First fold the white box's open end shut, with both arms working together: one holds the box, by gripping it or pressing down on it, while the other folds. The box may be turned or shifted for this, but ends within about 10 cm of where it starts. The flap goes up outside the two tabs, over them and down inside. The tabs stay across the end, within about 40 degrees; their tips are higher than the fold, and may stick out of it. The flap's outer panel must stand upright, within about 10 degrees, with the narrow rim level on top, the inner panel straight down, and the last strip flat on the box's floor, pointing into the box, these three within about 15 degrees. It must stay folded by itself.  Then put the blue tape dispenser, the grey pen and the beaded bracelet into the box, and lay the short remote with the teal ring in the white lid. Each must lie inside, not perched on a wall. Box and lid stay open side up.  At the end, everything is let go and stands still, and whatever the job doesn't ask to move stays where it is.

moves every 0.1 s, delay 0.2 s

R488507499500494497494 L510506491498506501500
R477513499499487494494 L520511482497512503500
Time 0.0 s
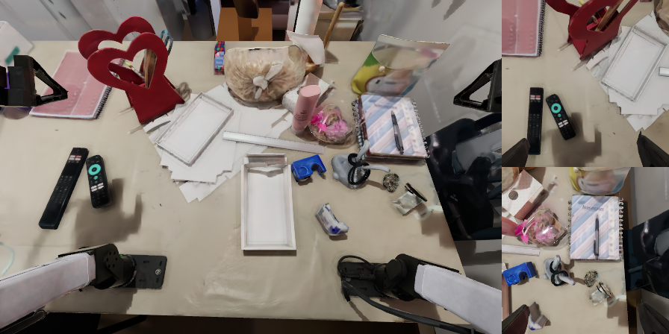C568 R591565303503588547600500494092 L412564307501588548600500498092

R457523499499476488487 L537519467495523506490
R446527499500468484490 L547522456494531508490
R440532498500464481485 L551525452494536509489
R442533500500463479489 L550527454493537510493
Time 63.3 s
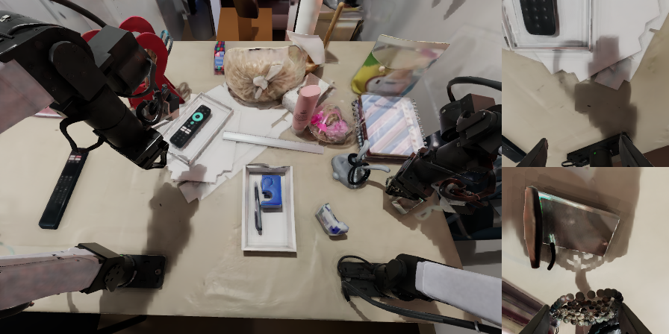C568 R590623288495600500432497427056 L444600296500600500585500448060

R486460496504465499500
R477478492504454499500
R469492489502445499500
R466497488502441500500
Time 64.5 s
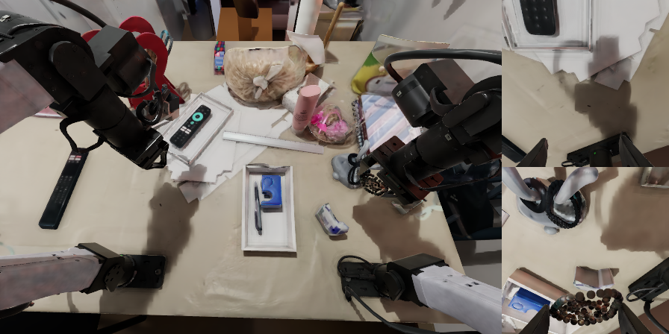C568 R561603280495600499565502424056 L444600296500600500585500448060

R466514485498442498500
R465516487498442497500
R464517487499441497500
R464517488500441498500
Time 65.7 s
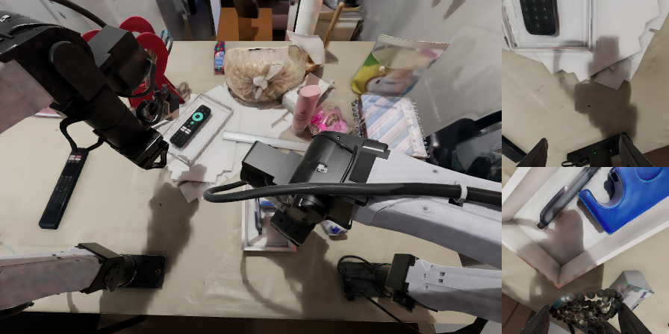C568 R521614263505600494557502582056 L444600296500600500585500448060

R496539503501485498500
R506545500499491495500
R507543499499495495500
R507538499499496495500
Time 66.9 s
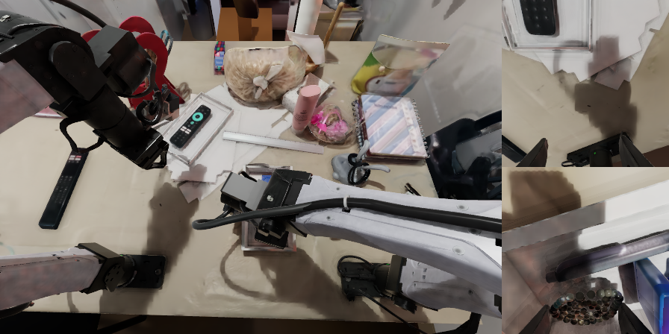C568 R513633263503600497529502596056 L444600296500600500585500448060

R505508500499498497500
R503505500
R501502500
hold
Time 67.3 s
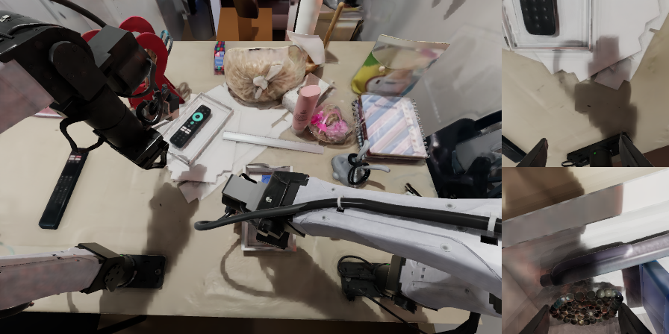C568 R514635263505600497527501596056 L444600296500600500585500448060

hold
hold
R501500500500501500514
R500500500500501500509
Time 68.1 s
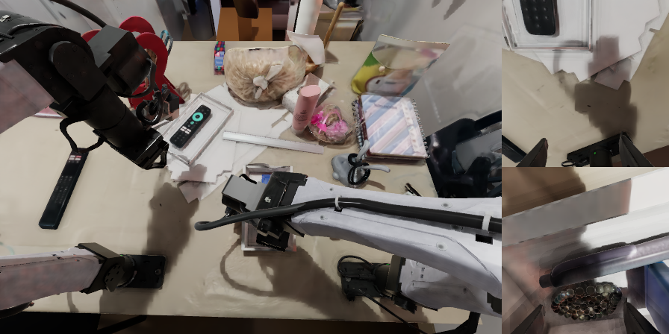C568 R514636263506600497526501596065 L444600296500600500585500448060

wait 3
R497486502
R493473504
R488447506
R482427509502500505500
R495428513504510507500
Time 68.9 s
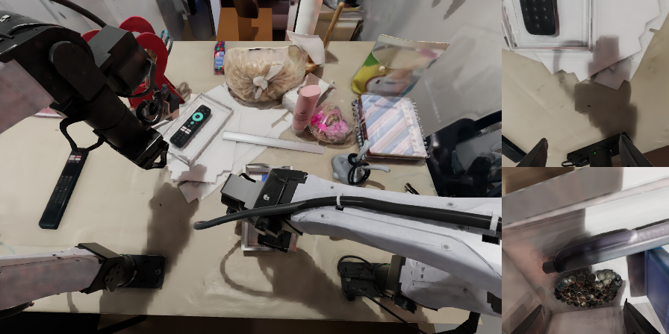C568 R515632262510599495527502596065 L444600296500600500585500448060

R507435516506520508500
R525448519505533507500
R531457523505541506500
R533462524505545506500
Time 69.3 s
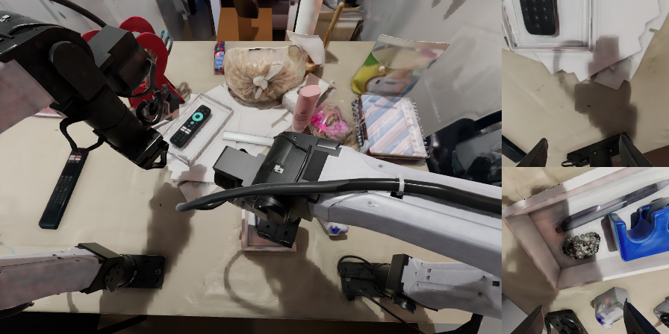C568 R517612265509599495537501593065 L444600296500600500585500448060

R533464524505547505500
R532464524506547505500
R533464524506548505500
R535463522506548505500
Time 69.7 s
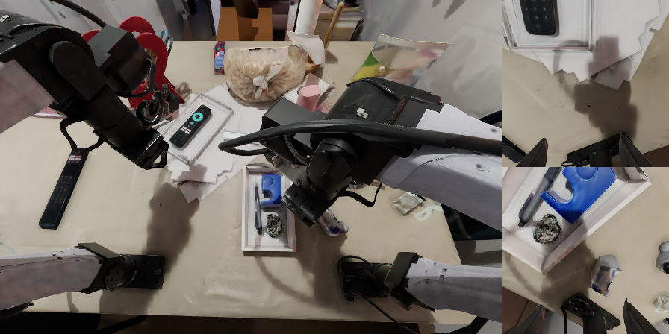C568 R530603273506600495575499566065 L444600296500600500585500448060

R538463520506548505500
R524472512506533505500
R509482506505518504500
R500488502503507503500
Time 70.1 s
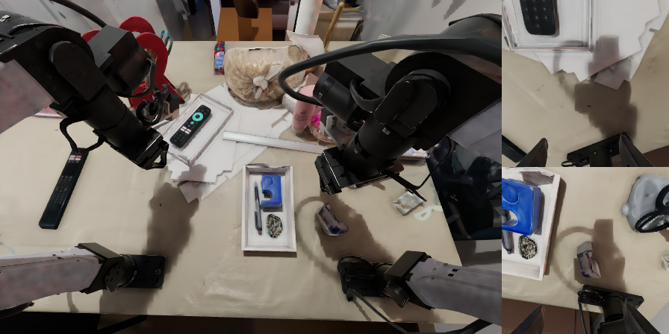C568 R543594280503600496598498522065 L444600296500600500585500448060

R500490501503503503500
R500490502503502503500
R500490501503502503500
R500491501503501503500
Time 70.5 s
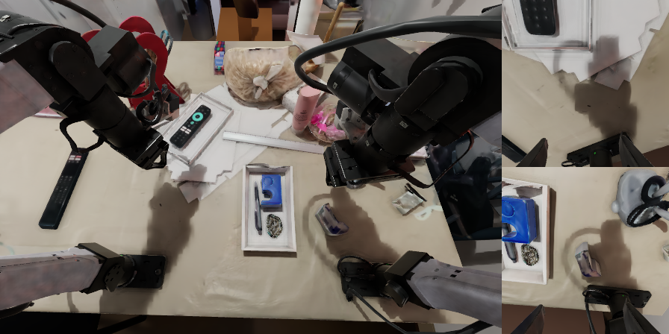C568 R544593280502600497599499513065 L444600296500600500585500448060

R500493500
R500497500
hold
hold
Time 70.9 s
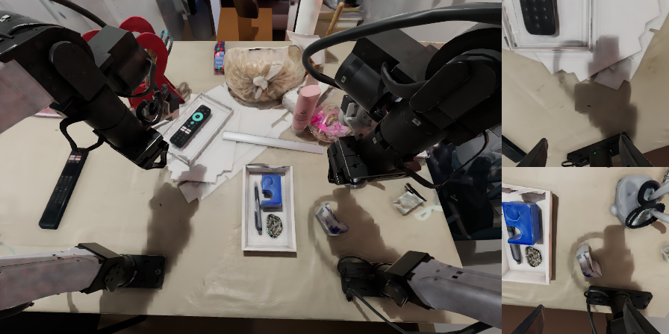C568 R544590281500600500599500511065 L444600296500600500585500448060

hold
hold
hold
hold
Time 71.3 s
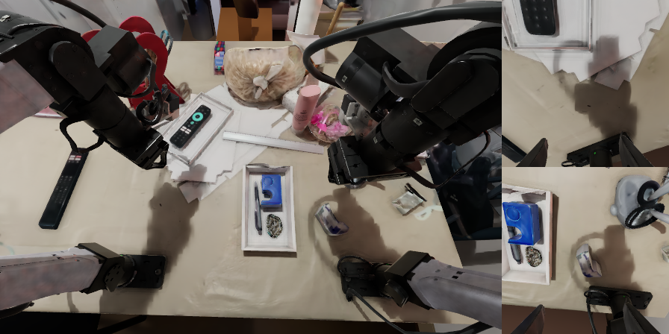C568 R544590281500600500599500511065 L444600296500600500585500448060

hold
hold
hold
hold
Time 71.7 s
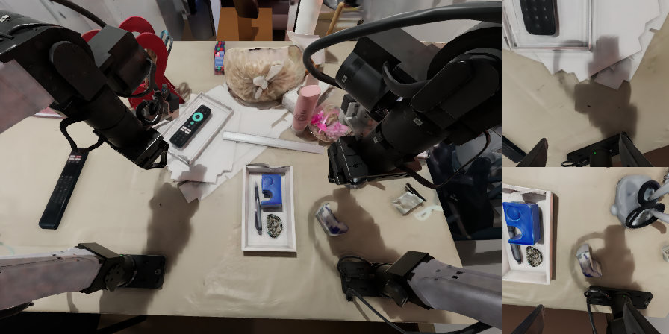C568 R544590281500600500599500511065 L444600296500600500585500448060

hold
hold
hold
hold
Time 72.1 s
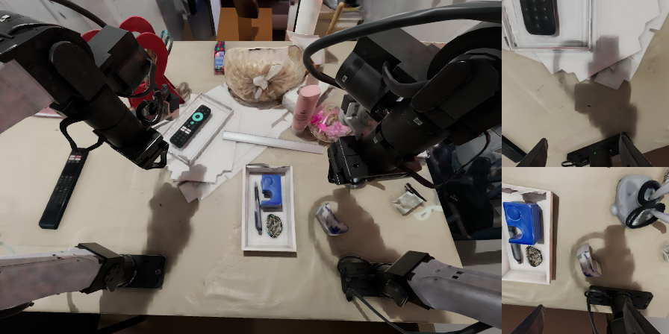C568 R544590281499600500599501511065 L444600296500600500585500448060

done
